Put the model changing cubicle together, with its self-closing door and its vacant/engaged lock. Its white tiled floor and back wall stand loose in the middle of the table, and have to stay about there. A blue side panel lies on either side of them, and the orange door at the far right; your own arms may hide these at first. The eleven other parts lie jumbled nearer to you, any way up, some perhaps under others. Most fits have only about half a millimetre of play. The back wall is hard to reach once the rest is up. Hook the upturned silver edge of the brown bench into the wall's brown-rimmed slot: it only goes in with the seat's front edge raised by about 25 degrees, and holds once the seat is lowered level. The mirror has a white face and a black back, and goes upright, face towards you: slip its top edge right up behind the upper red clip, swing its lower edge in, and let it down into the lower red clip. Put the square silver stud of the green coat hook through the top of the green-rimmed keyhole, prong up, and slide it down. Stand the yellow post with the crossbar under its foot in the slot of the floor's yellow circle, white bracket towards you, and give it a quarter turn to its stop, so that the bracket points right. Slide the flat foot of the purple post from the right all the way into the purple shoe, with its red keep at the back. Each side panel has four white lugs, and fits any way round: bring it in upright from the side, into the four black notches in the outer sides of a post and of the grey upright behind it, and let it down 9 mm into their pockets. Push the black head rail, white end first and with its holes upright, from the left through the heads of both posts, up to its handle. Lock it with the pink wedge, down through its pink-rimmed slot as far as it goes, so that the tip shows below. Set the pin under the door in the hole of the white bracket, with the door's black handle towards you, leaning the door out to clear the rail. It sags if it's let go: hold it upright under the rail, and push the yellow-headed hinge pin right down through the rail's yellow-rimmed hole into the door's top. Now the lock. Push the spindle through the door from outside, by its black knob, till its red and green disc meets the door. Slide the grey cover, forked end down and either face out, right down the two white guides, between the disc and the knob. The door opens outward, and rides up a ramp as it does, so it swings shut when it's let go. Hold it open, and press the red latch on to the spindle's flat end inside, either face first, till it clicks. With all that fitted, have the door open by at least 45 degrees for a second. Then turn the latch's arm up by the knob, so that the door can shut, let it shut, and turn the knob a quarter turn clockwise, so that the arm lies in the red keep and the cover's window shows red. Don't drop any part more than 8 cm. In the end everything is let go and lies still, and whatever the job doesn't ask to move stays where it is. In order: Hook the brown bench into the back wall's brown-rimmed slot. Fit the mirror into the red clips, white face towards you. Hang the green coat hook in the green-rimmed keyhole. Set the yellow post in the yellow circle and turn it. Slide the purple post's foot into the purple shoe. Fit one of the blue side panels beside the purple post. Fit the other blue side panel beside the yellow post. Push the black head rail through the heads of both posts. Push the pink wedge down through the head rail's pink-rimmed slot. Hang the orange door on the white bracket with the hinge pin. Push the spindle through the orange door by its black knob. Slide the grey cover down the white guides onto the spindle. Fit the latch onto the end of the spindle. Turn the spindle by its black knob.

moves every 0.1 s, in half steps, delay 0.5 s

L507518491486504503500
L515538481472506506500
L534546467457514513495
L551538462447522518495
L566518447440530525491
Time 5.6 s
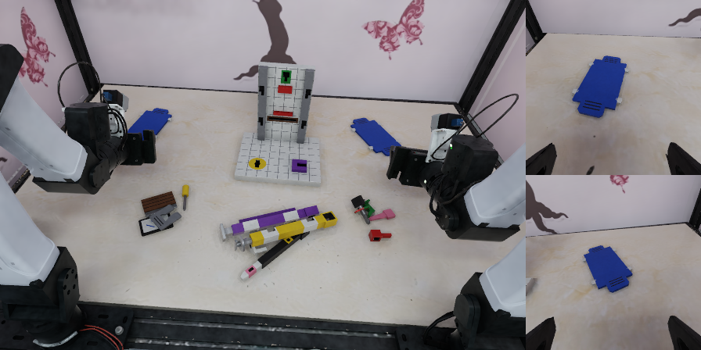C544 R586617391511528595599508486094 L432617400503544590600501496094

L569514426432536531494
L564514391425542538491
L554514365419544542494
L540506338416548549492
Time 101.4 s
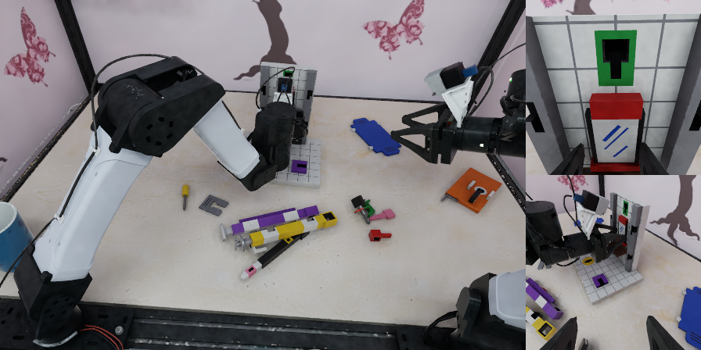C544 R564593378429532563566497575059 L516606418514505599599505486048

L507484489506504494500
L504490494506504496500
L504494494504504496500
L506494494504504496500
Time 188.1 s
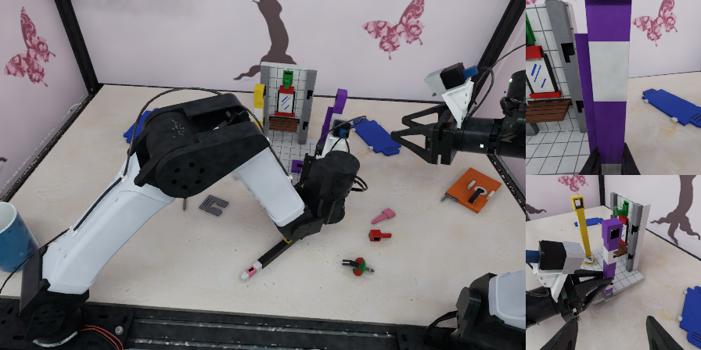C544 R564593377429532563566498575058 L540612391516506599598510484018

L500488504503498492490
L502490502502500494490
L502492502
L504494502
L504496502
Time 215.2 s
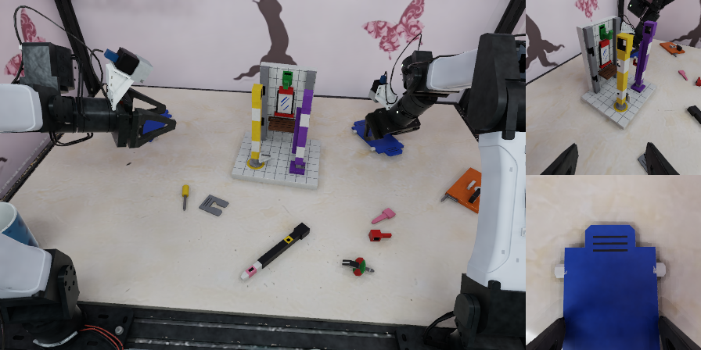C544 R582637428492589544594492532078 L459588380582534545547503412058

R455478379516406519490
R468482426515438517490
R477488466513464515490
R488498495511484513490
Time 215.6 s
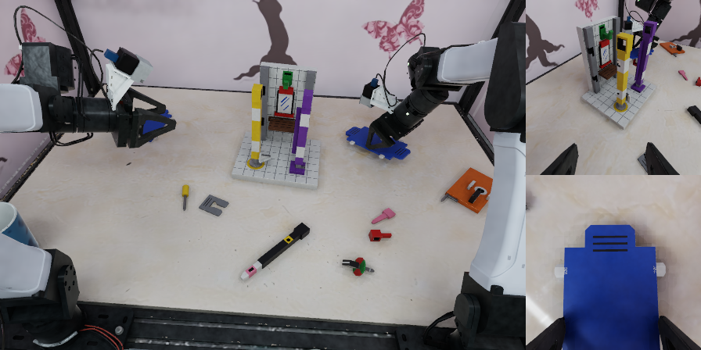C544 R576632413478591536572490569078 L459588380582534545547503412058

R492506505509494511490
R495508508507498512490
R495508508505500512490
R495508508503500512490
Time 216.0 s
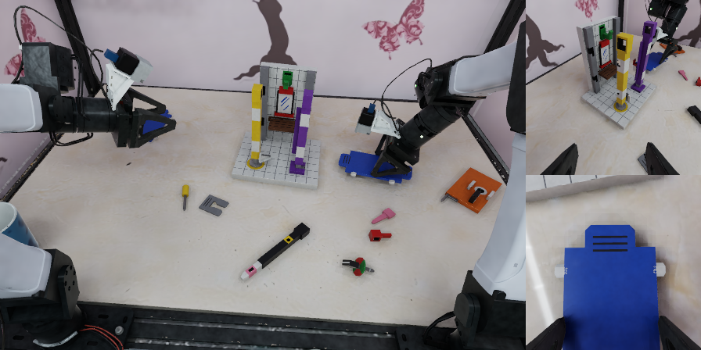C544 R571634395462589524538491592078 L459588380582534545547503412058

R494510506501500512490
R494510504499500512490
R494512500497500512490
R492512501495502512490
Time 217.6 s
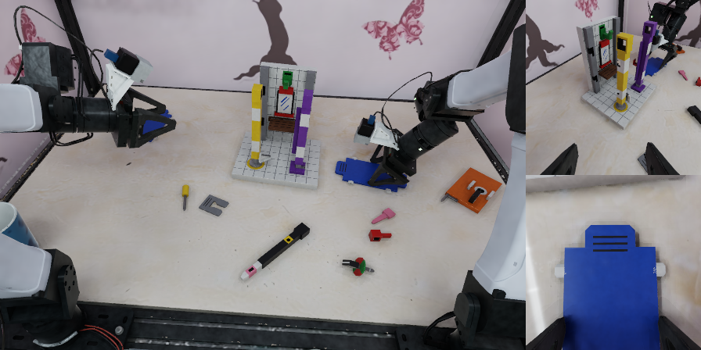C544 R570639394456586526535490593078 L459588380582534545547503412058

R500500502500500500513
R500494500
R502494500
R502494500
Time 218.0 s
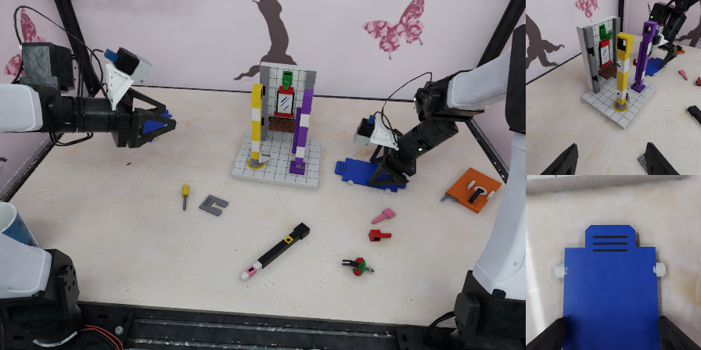C544 R570639394456586525535490593078 L459588380582534545547503412058

R506488496
R507482491
R515466485
R523452482
R531434488
R534422497510500497500
R524434504512500497500
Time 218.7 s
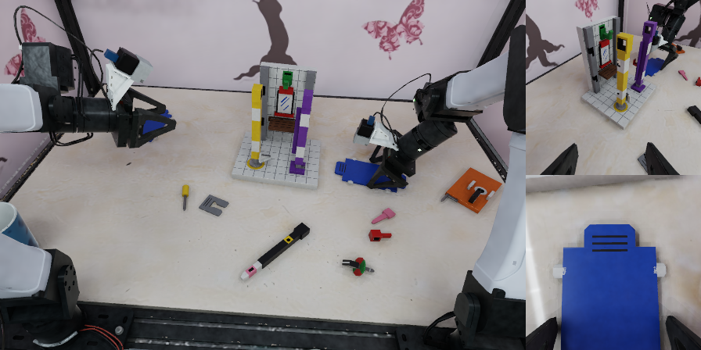C544 R569639394455586524535492593090 L459588380582534545547503412058

R512452503510498499500
R504468500508498499500
R502474500506498500500
R502474504506498500500
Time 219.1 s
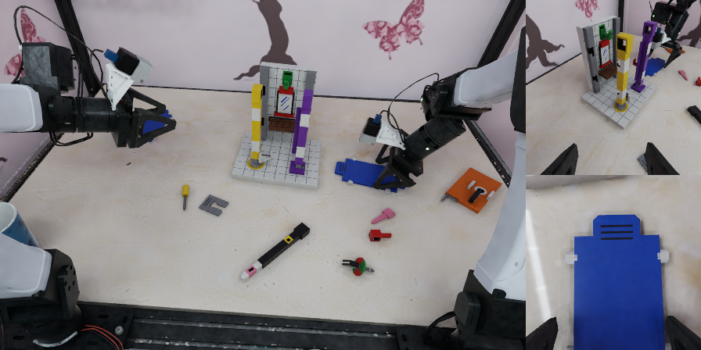C544 R573636391456587523536494593090 L459588380582534545547503412058

R502474504506498500500
R502476506508498499500
R502480506508500499500
R502488504
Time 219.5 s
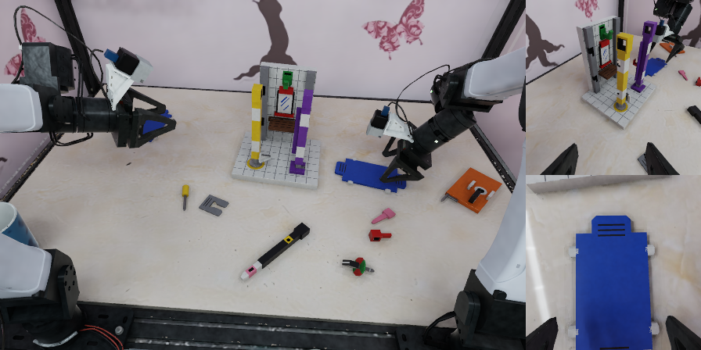C544 R575632392456586524536492593090 L459588380582534545547503412058

hold
R500504500
R500506500
R498506500
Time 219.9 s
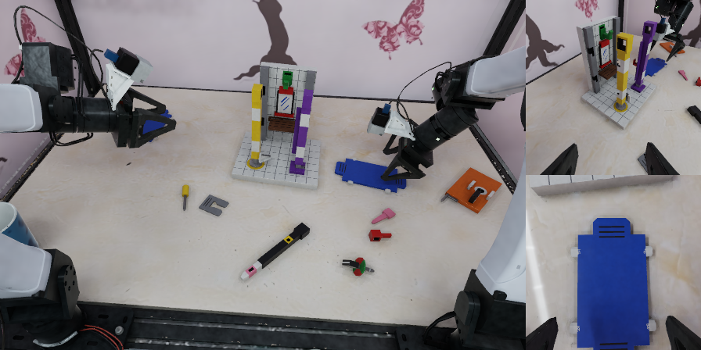C544 R575630392456586526535490593090 L459588380582534545547503412058

R498506500
R500506500
R498506498
R498506498
R500506496
R500506496
R500506496
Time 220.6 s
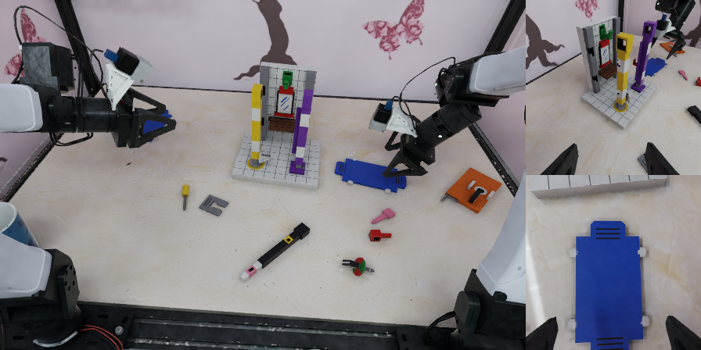C544 R575628393457586528535488593090 L459588380582534545547503412058

R509516487487502487500
R520524478478506474500
R536530469464508447493
R548530466456510425493
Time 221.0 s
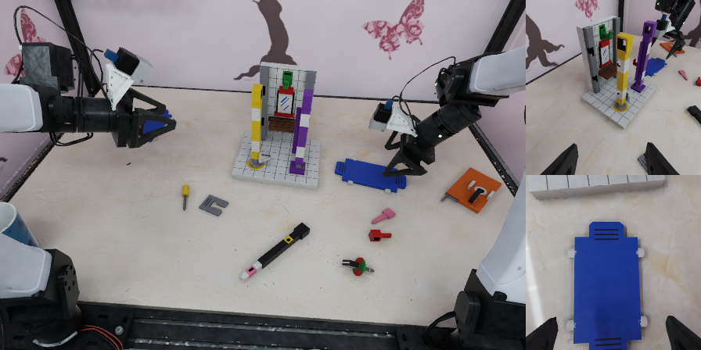C544 R575628393456586528535488593090 L459588380582534545547503412058

R550516474455506405488
R556504476455506391492
R555492482464504394493
R553482486472502402500
R541482489482500427500
R530484496488498447500
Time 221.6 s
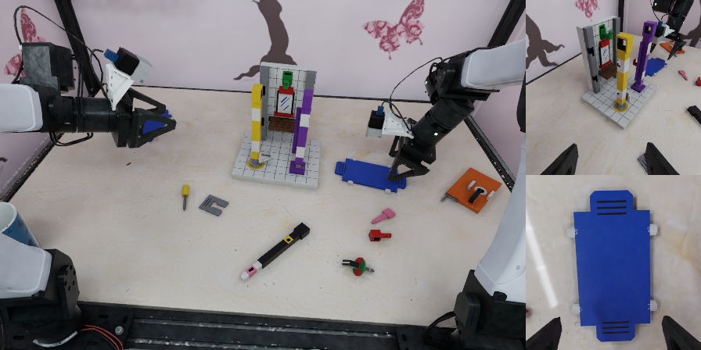C544 R579631390476596517535492593083 L459588380582534545547503412058

R524488496491498467500
R520492496494500476500
R516496495495500482500
R514496495495500484500
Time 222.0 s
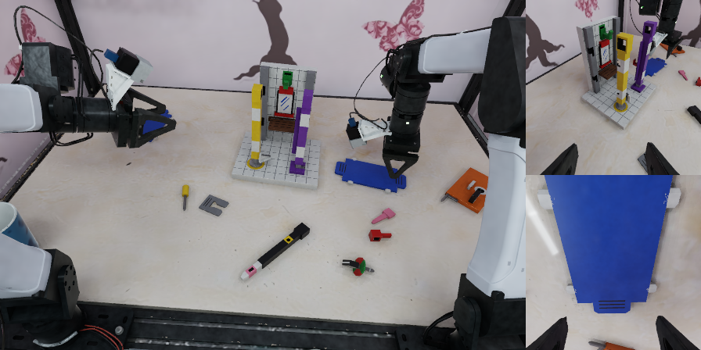C544 R582629390518598504530491595074 L459588380582534545547503412058

R512498495495498486500
R510498497495498486500
R508498497495498488500
R504498500497498492500
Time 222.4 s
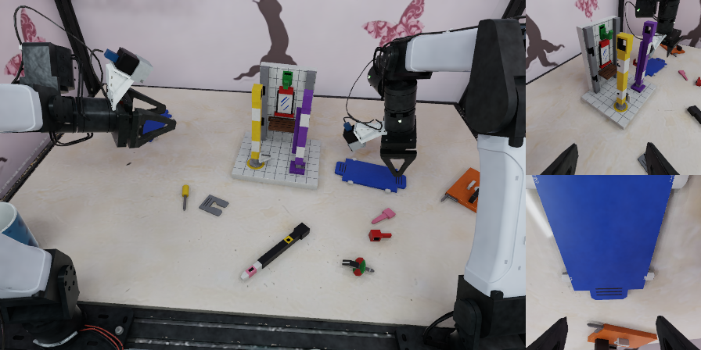C544 R584627390529596502528489595074 L459588380582534545547503412058

R504498498
hold
hold
hold
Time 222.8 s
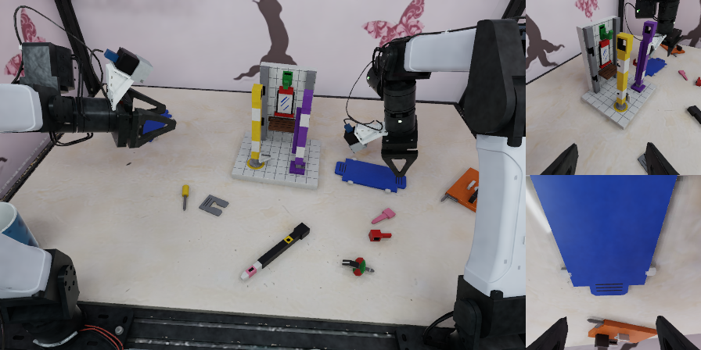C544 R585627390533594501528489595074 L459588380582534545547503412058

hold
R502510504502500500500
R507522508504500500500
R512540505
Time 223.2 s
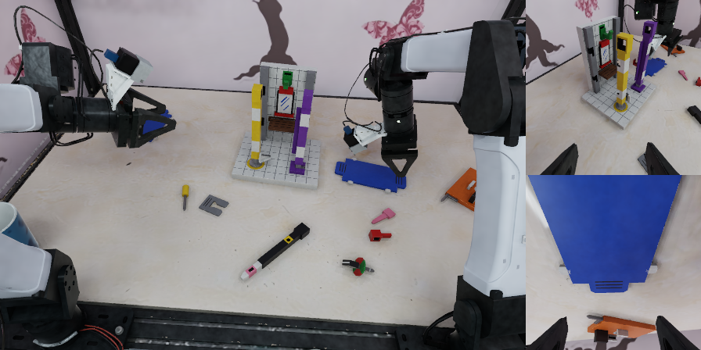C544 R586627389536593500527490596074 L459588380582534545547503412058

R518556501
R520560496
R522554496500500500500
R520542498
R518530497498500500500
R512522497
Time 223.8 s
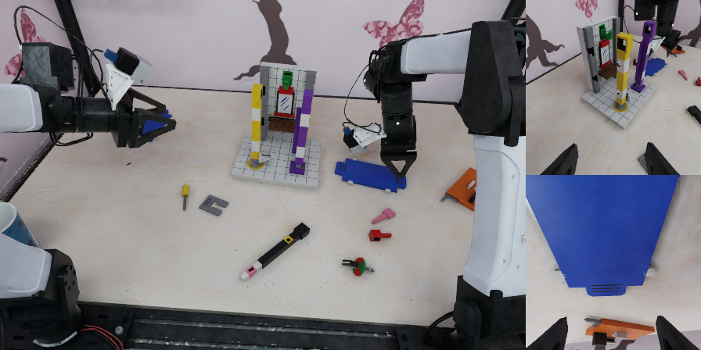C544 R586629390536593501527488596074 L459588380582534545547503412058

R510518497
R510516497
R510514497
R510514497
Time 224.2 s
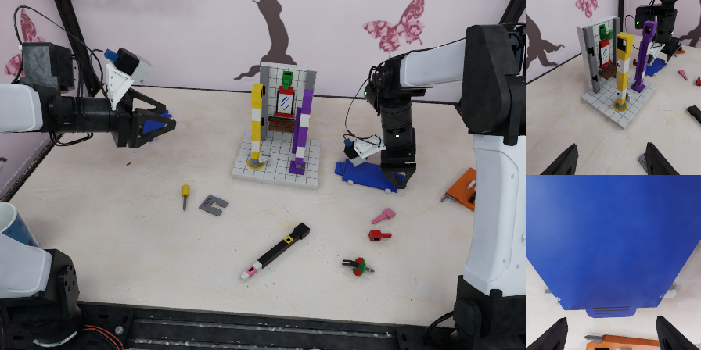C544 R588635388536593500527489596074 L459588380582534545547503412058

R508512495
R506508496
R502504498
hold
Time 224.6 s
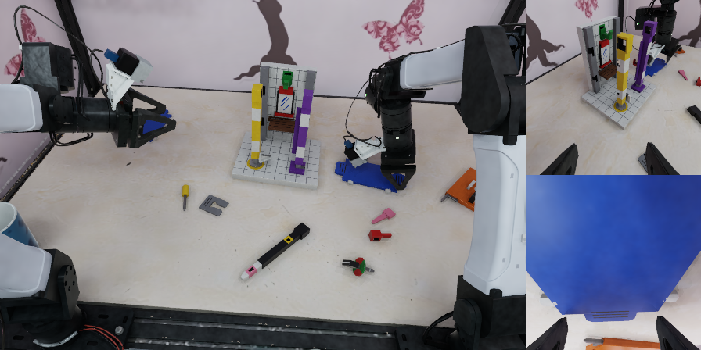C544 R588636388536593500527489596074 L459588380582534545547503412058

hold
hold
R500500500500500500460
R500500500500500500460
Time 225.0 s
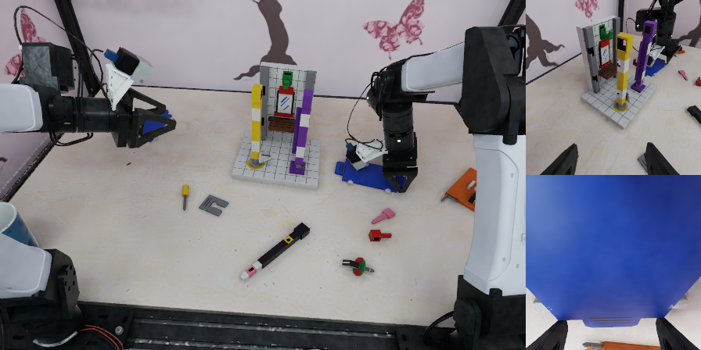C544 R589637388536593500527490596074 L459588380582534545547503412058

R500500500500500500460
R500500500500500500460
R500500500500500500460
R500500500500500500460
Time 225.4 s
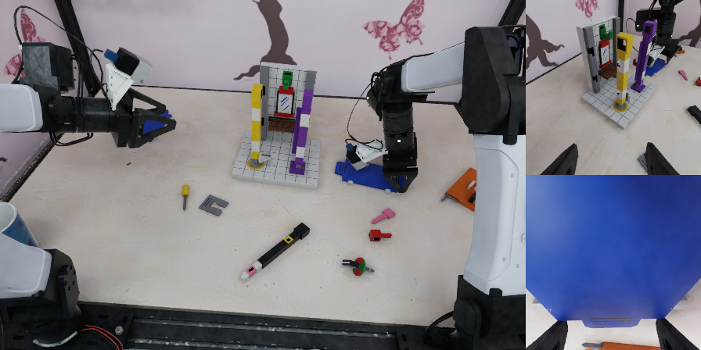C544 R589638388536593500527490596065 L459588380582534545547503412058

hold
hold
hold
hold
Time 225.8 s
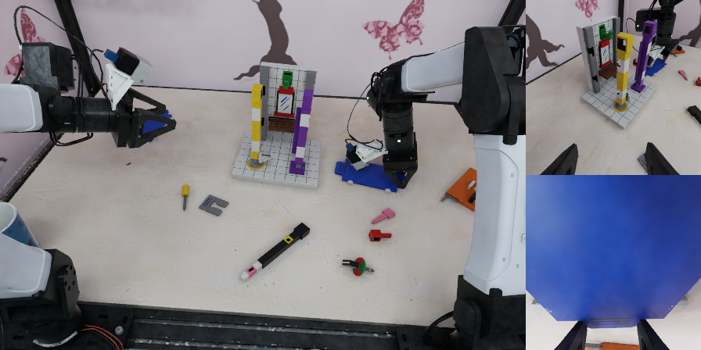C544 R589638388536593500527490596043 L459588380582534545547503412058

R500492496
R501486490496500500490
R497466488494500502490
R495446484494500504490
R479428492498500520490
R464414507505502538490
R446412530520506573490
R429412548532510600490
R421420562543510615490
R412424581553508618490
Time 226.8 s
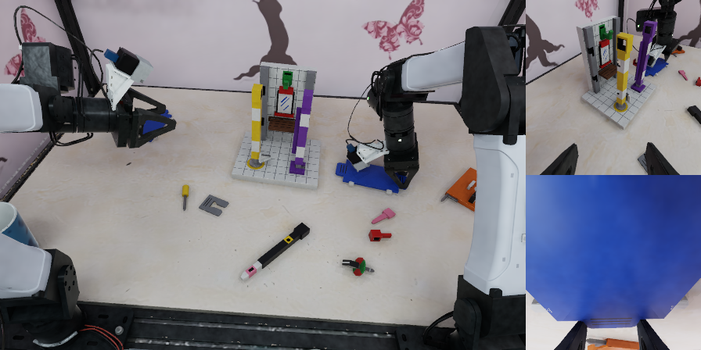C544 R589636386536593496527493596043 L459588380582534545547503412058

R399428594559502612490
R391432593560496606490
R383432589562492600490
R380432585562488598490
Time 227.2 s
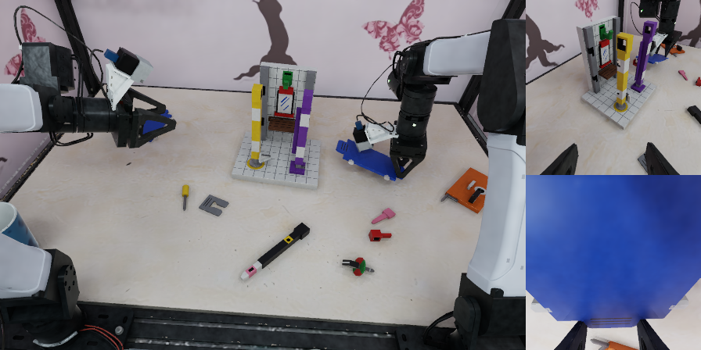C544 R585631389507600500534498594043 L459588380582534545547503412058

R375438570558482596490
R374442558552478596490
R374458530541472591490
R372466506535466586490
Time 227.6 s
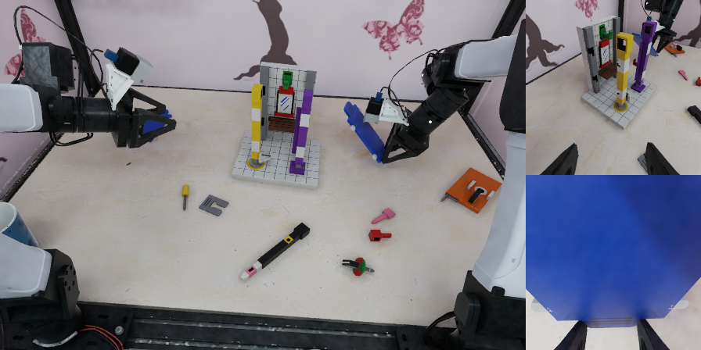C544 R575629399461590521542497591043 L459588380582534545547503412058

R385466493527468570490
R399464490523472558490
R422464498517480541490
R434468501512486527490
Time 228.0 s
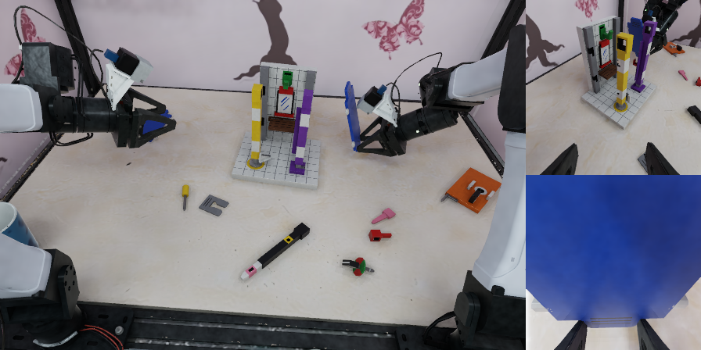C544 R559628407429562535540494591043 L459588380582534545547503412058

R450468502508488519490
R460470497505490516490
R470472496505490516490
R477476494505490514490
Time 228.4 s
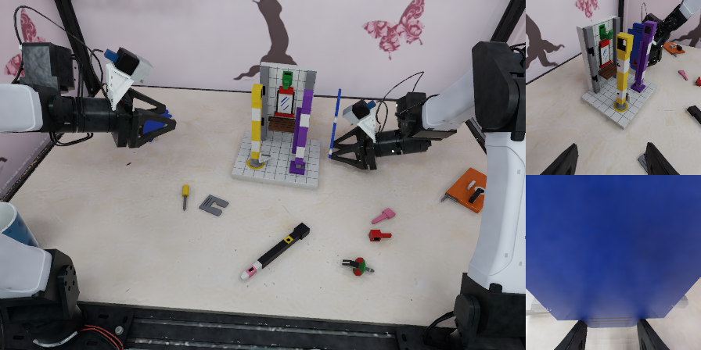C544 R543631406412538531532498595043 L459588380582534545547503412058

R480474496505490514490
R479474494505490514490
R479472494505490514490
R479474492505490512490
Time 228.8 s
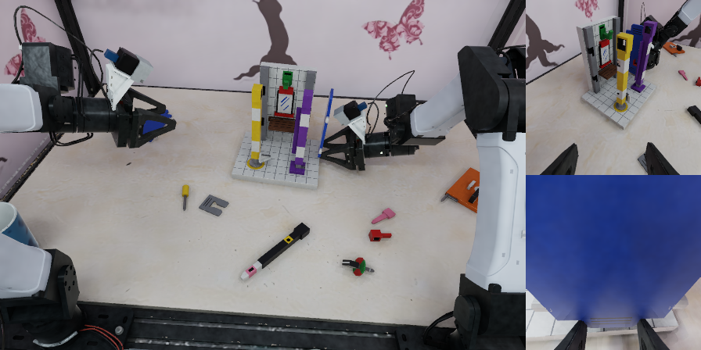C544 R537631406410533530531498595043 L459588380582534545547503412058

R481476493503490510490
R488482495503492508490
R494486498502496506490
R500490502
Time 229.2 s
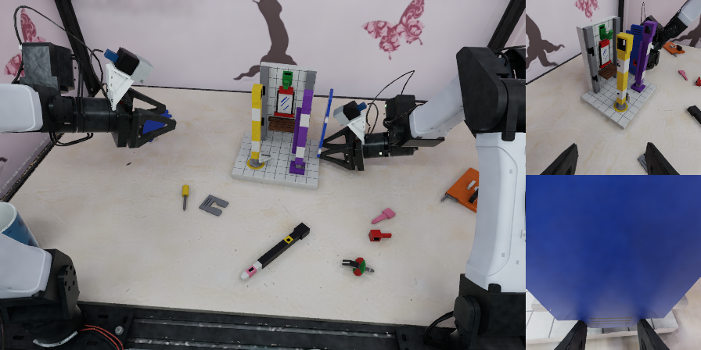C544 R537631407410532530531498595043 L459588380582534545547503412058

R502494504
R502498504
R502498504
R502500504
